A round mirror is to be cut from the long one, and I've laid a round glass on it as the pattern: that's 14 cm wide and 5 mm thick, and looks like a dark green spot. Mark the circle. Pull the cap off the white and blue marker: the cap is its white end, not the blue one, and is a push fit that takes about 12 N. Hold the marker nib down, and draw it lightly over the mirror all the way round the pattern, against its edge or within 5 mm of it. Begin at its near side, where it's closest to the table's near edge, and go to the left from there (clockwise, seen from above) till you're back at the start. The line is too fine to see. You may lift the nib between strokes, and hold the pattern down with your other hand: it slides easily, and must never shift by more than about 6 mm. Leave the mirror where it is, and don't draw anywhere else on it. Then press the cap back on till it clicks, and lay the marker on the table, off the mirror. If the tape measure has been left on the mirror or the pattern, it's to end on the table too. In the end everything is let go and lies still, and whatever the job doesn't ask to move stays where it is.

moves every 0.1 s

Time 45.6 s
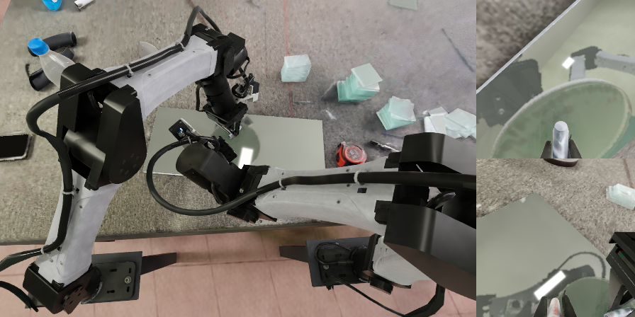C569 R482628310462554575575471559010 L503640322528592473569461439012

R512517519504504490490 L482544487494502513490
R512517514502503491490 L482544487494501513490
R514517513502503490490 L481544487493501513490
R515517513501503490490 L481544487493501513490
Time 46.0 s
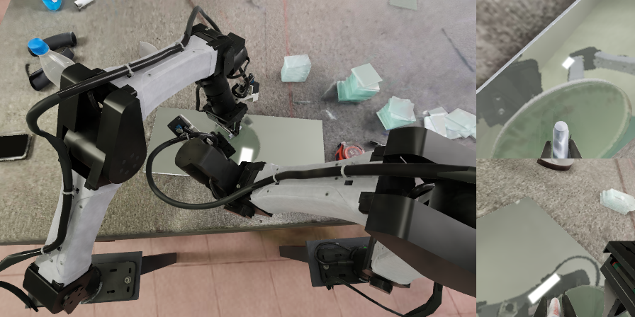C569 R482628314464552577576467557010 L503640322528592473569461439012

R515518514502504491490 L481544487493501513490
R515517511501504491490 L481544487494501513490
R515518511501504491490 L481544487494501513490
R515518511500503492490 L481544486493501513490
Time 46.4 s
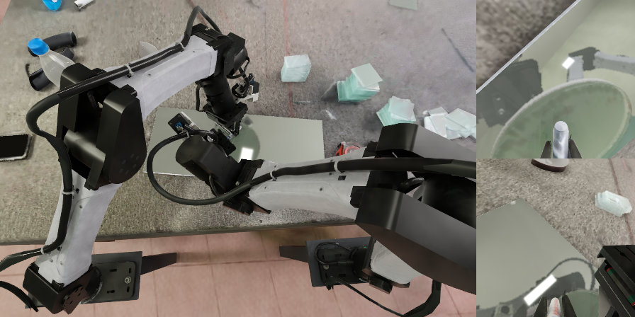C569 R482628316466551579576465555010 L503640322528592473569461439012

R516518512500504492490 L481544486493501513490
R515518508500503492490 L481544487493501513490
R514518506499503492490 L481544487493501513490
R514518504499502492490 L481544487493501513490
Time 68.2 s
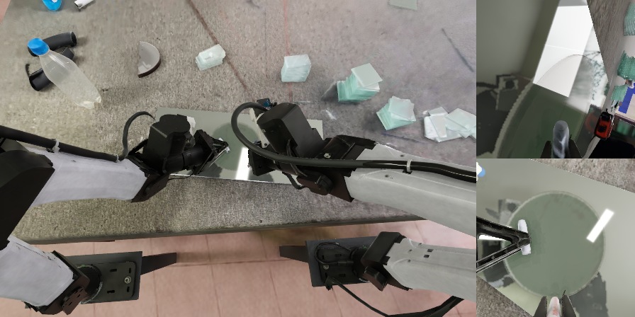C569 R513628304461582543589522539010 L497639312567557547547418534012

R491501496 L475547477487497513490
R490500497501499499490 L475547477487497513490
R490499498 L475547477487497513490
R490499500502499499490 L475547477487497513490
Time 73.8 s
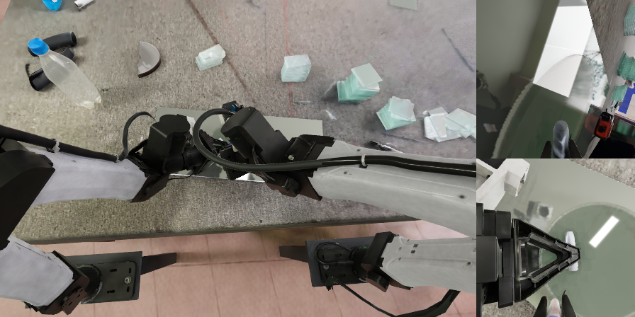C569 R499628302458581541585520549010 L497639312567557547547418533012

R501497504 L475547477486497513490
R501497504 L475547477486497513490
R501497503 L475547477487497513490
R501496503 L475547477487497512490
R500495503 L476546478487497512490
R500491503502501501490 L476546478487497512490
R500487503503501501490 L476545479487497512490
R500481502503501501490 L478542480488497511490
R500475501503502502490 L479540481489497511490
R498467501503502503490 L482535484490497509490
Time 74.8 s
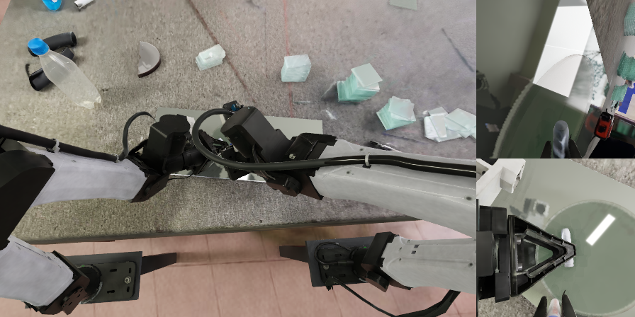C569 R501627302461582541586517548010 L497639312567557547547418533012

R495461499503501505490 L485529487492498508490
R491459495503500506490 L488523490493498506490
R490461490502500506490 L491517492495499504490
R489466486500500506490 L494510496497499503490
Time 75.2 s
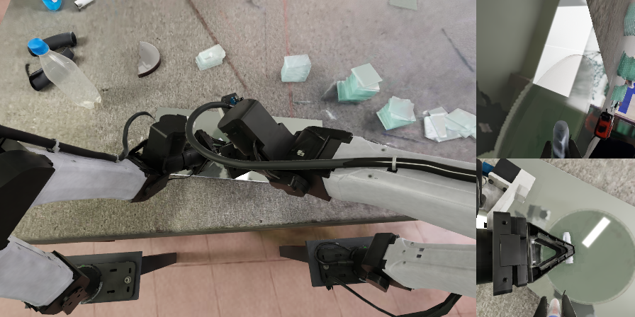C569 R500619301462582543586514549010 L497639312567557547547418533012

R489470484500501506490 L497504499499500501490
R489474480499501506490 L501496503501500499490
R489476478499502506490 L503488506503500498490
R488475474500500505490 L505481507504503497490
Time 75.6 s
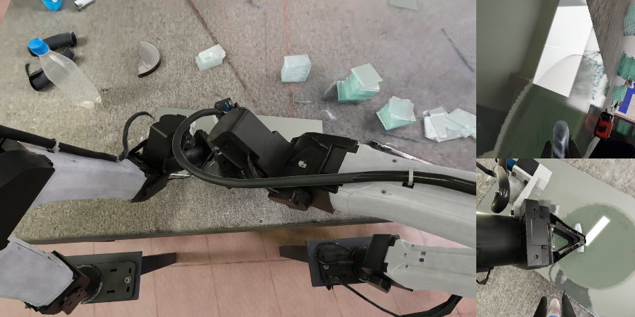C569 R499616294463582542585513550010 L497639312567557547547418533012

R487474470501499503490 L507474508505506497490
R485473465503495499490 L506471503503513498490
R484472463506491497490 L506468498502519498490
R483473465508489495490 L503466496501523498490
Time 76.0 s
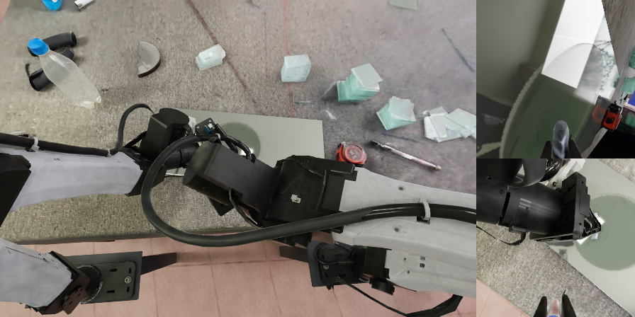C569 R495611282465584542580504559010 L496639309568564535554423535011

R484476468509488493490 L504464494502526498490
R484480472510487491490 L505463494502527497490
R485486475510485489490 L505461494504528496490
R485490478510485488490 L504462494504528495490
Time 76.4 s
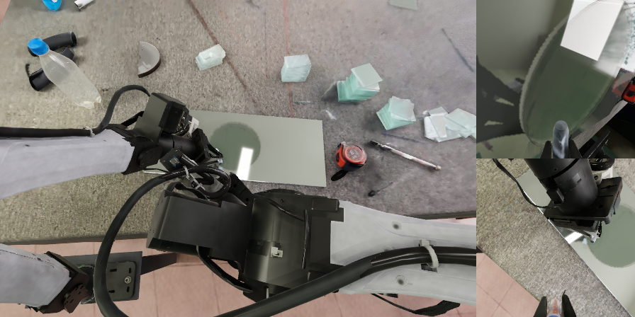C569 R490607272469584545569487571010 L493638302569572509566432532011

R485490479511484488490 L504463494505528495490
R484491480511484488490 L504465494505527495490
R484492480511484487490 L503469494504527495490
R484492481511484488490 L501475492502526496490
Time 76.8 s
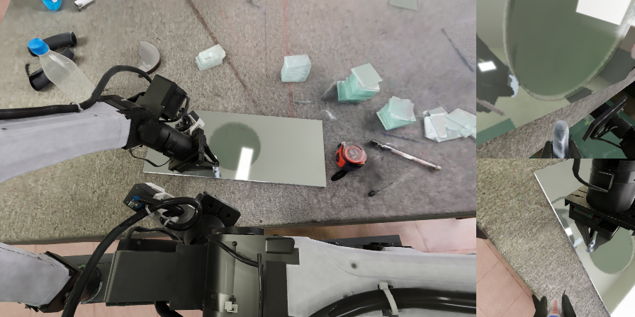C569 R485605266474582550551468580010 L491632295566574485575437520012

R483493481511483488490 L501480491502526496490
R484493481511483488490 L501482489501525496490
R483494481511483487490 L501483487501524496490
R483495480511483487490 L502484485500524497490
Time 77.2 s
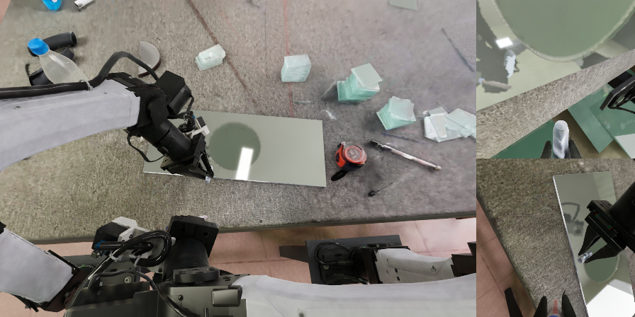C569 R480605260477580556529451582010 L488629287556574463581443508011

R482495479511484487490 L502485482500524497490
R482494478511484487490 L503487479500524498490
R481494477511483488490 L502488478499524499490
R480494475511483488490 L502488476498523500490
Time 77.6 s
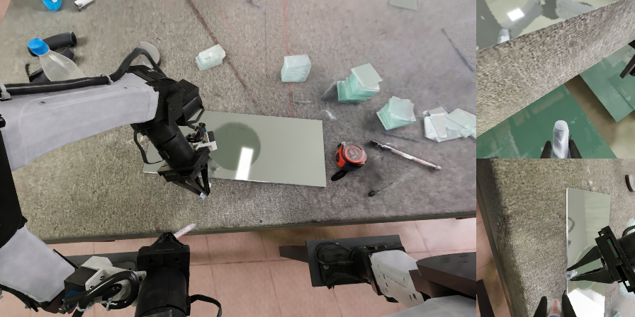C569 R474605253478576562505438578010 L487626276541571443584446493011

R482494476511484488490 L502489477499521500490
R487495482508489492490 L503492485501516498490
R491497487506491494490 L504492489501513498490
R494497490505492494490 L503492490500511498490
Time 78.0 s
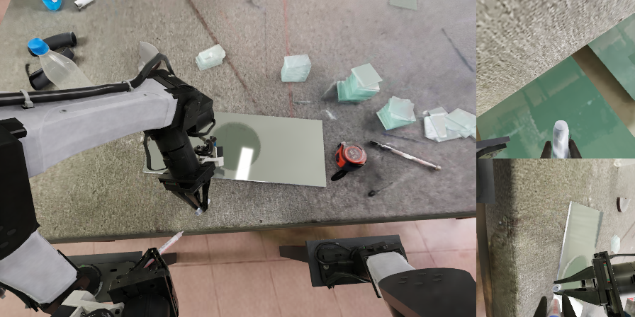C569 R469604247477572566488431571010 L486624267528570434584449481011

R495498490504493495490 L504493490499510499490
R499502494503495496490 L505494496500507498490
R503503499501497498490 L506495501501504497490
R506504503 L505495504502502496490
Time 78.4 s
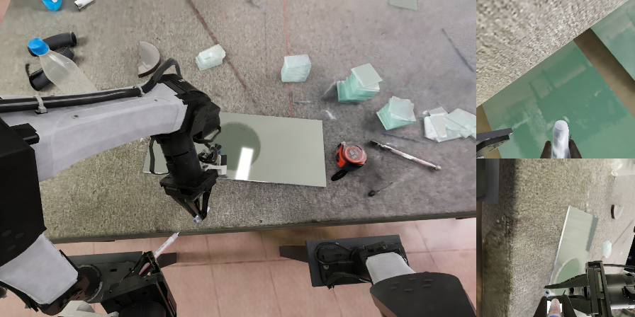C569 R468605246476570568481428567010 L486623264522569431583450476012

R509507504500499498490 L505495504502502496490
R509504503 L506495504502501496490
R509500503 L506495504502501497490
R509499505 L506495504501501497490
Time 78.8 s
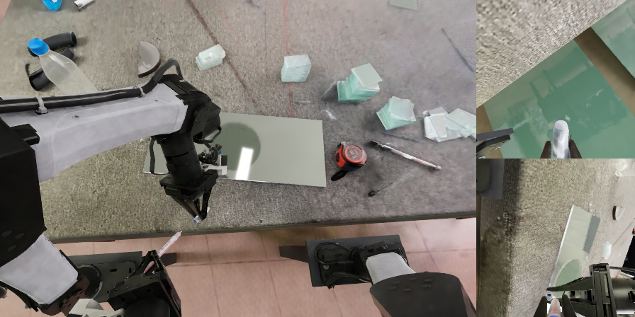C569 R469608247477569568477428566010 L486623264521569431583450475012

R510498506 L506495504502500497490
R509494505498501502490 L506495505502500496490
R507490504497502503490 L506495505502500496490
R506490503497502504490 L506495505502500496490
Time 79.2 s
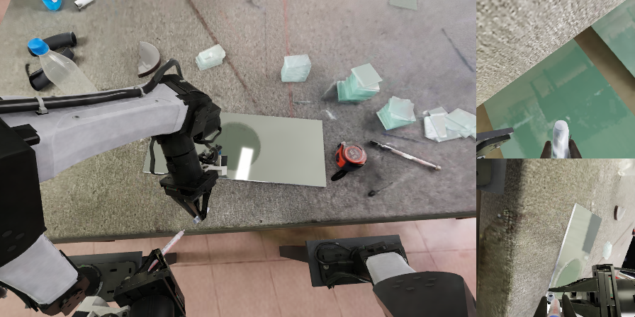C569 R470609247477569568476428565010 L486623264521569430583450475012

R506491503497502504490 L506495505502500496490
R506491503497502503490 L506495505502500496490
R507491503497502503490 L506495504502500497490
R506491503497502503490 L505496503
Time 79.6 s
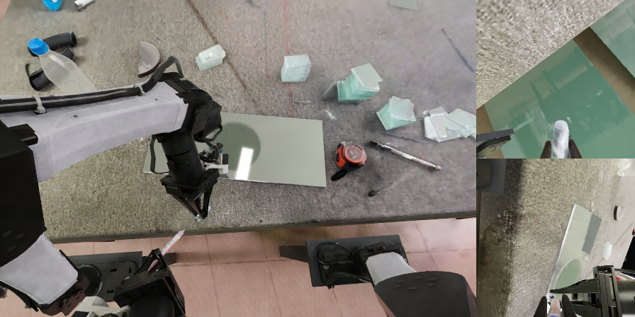C569 R470609247477569568476428565010 L486623265521569431582449475012

R506491503497502503490 L503497502
R506491503497502503490 L503497501
R506491503497502503490 L503497501
R506491503497502503490 L503497501
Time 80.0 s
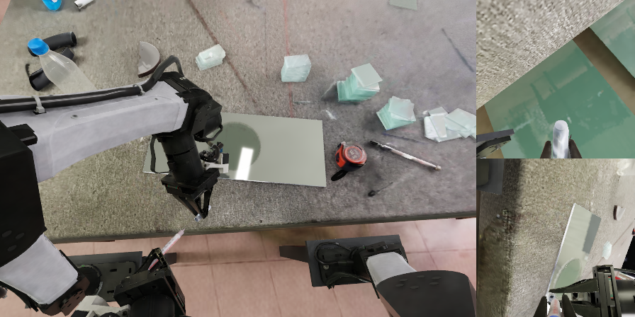C569 R470608248477569568477428565010 L486623265522570431582449474012

R505493502498502502490 L502497501
R504498500 L502498500
R503503499 L502498500
R503504499 L502498500
R503504499 L502498500
R503504499 L502498500
R503503499 L502498500
R503504499 L502498500
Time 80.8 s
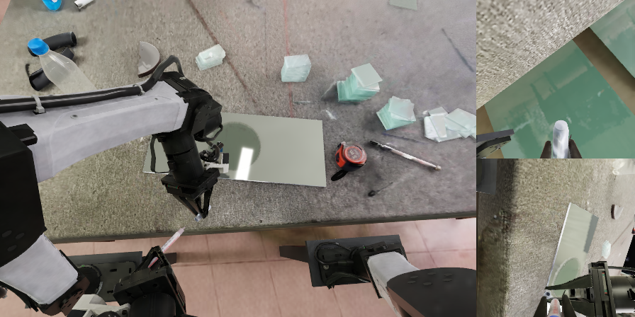C569 R470606248476569568479428566010 L486623265522570431582449474012

R502503499 L502498500
R502503499 L502498500
R502503499 L501498501
R502503499 L501498501
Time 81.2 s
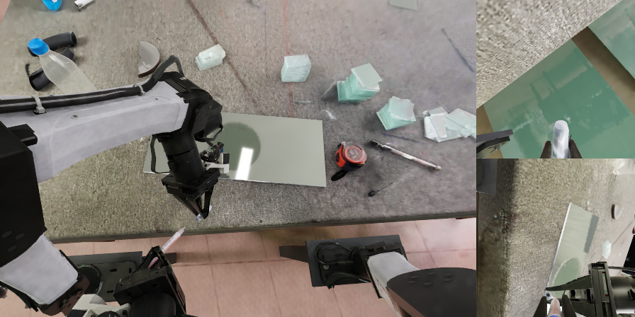C569 R471606248476569568479428566010 L487623265522569431582449475012

R502503499 L501498501
R502503499
R501502499
hold
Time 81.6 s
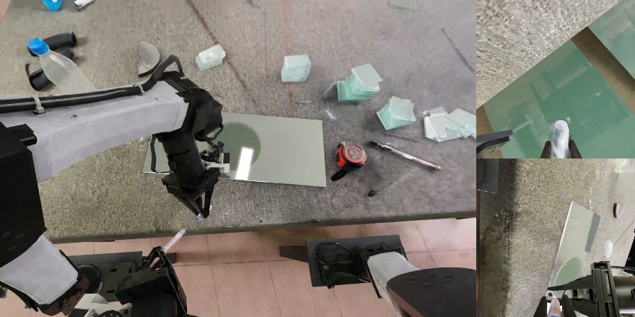C569 R471606248476570567480429567010 L487622265522569431582448475012

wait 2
R500501499499500500490
R499502498 L499498499499500500490
R499502498498499501490 L499498499
R499502498 L499498498
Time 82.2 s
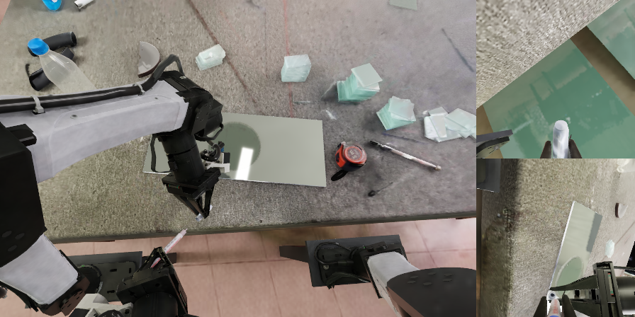C569 R471607248477571567479429568010 L487622265523569431582448475012

R499501498 L499498499
R498498498 L499499499
R497498499 L499499499
R497498499 L499499499
R497498499 L499499499
R497498499
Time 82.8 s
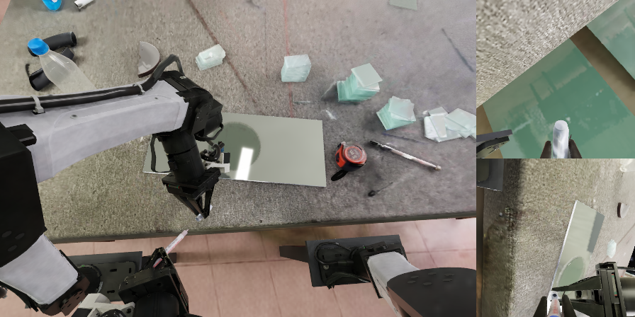C569 R472608248477571566479430568010 L487622265523569431582448475012

R498498499
R499498499
R500498499
R499498499
R499498499
R499498499
R499498499
R499498499
R499498499
R499498500
R499498500
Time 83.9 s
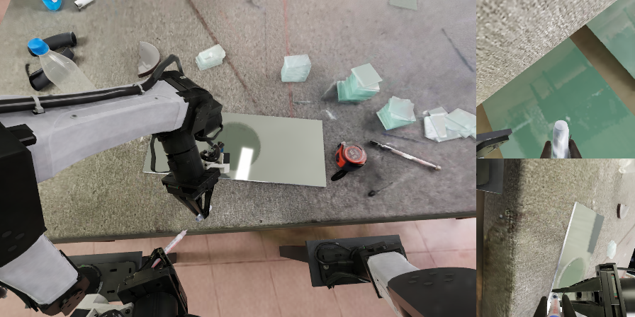C569 R471608247476571566480430568010 L487622265522569431582448475012

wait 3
L499499499
hold
L498498497498500501490
L496498496497500502490
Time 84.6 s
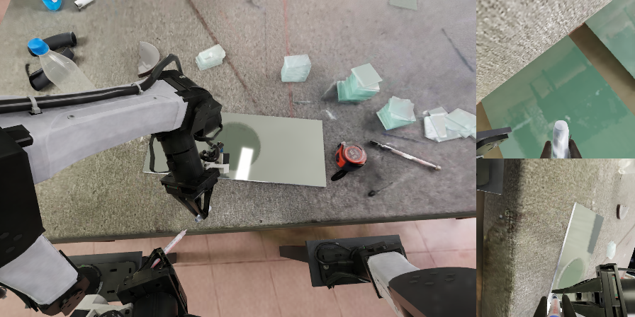C569 R471607247476571566479430568010 L487621264522568430582448475012

L496498495496500502490
L496497495496500503490
L497499497497500502490
L497499497497499502490
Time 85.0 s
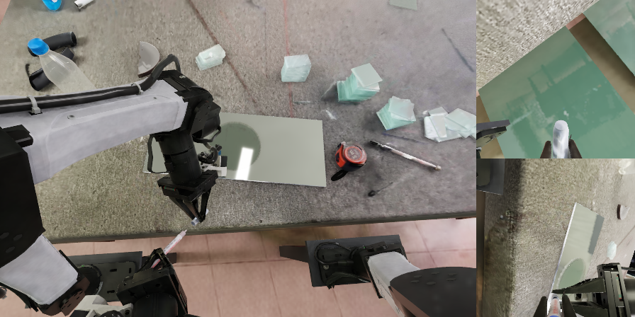C569 R471607247476572566479430569010 L485620262520567428583449477012

L496498496497499503490
L497498496497499503490
L499499497498499502490
L499500498
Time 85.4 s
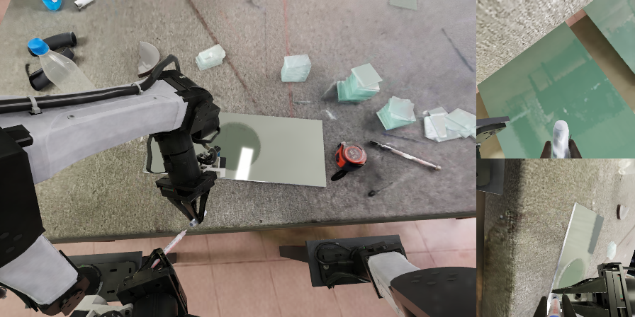C569 R471607247476571566479430568010 L485619262519566427584450477012

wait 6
R502503503 L499500499499499500490
R504505505 L499499499500499499490
R508507509 L500499498501499498490
R511509511 L501498497502499497490
R513511514500501497490 L501496498503499496490
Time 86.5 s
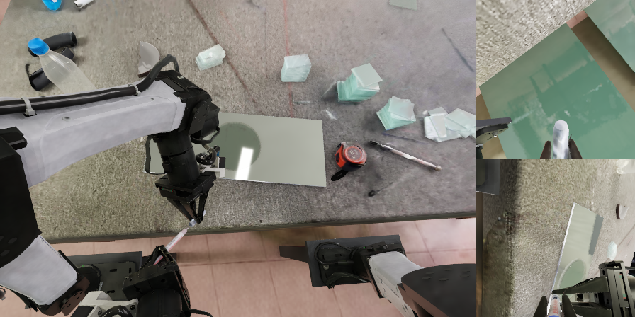C569 R472608249474571566482429569010 L484619262519567429583450476012

R513512514500500496490 L501496498503499496490
R514513513501499495490 L500497496501499497490
R515513513501499494490 L499497493
R517514513501500492490 L498496491498499499490
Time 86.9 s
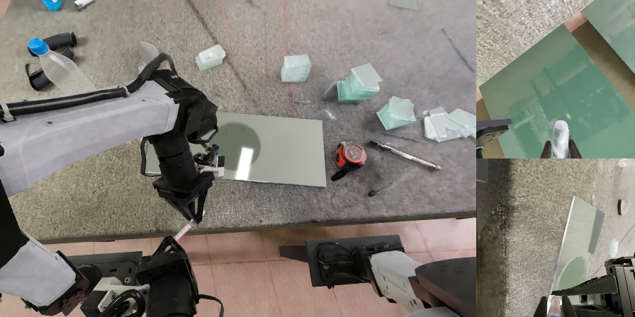C569 R474610252475570566482429568010 L484619262521569431583450475012

R520517517502501491490 L495494487497500500490
R524520522502502490490 L493493484496500500490
R529523526503504488490 L492491480495501501490
R530524528503505487490 L492490479495502500490
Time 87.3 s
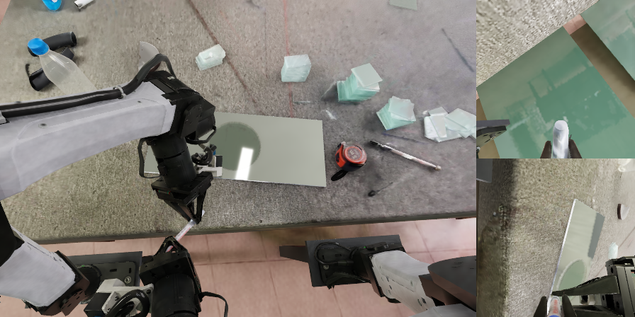C569 R475611252471570565481429568010 L484619262522569431584451477011

R532526531504506486490 L491489478495503500490
R531526530504507486490 L491490478495504500490
R530525530504508486490 L491490479494504500490
R523520523503507488490 L494493484495504499490
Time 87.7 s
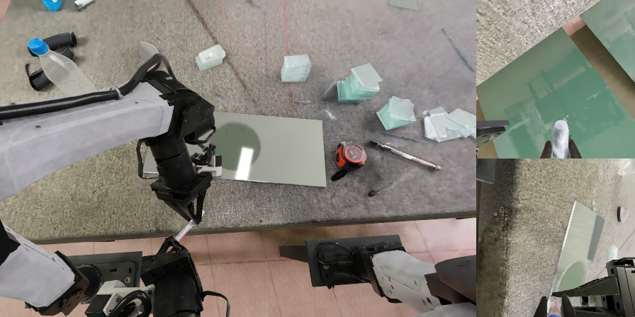C569 R475610252470570564480429568010 L484619262523570432584451477011

R516515516503506490490 L497495489497504498490
R511510511502506492490 L499497493497504498490
R506508507501505494490 L499499496499504498490
R502506505502505496490 L500501499500504499490
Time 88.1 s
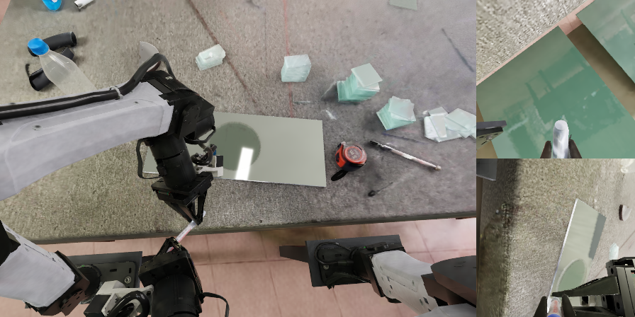C569 R475610252472572564478431569010 L485618261524568431582448478011

R500505503501504497490 L500502501500503499490
R498503501501503499490 L501503503
R497502500 L502504504
R496501498501502500490 L502505506501502500490
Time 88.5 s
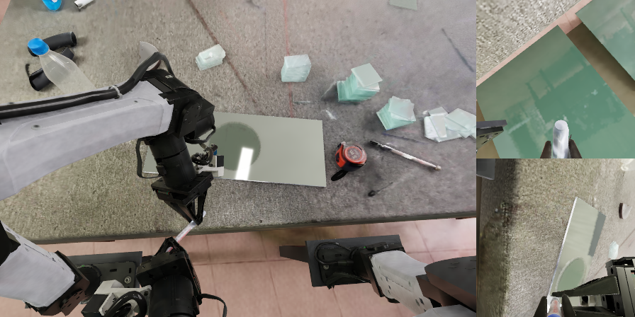C569 R475609252474572565479431569010 L485617261524568431582447477012

R495501496 L503507506
R494500494500501501490 L503508507502501500490
R493499494 L504508508
R492498493 L504509509
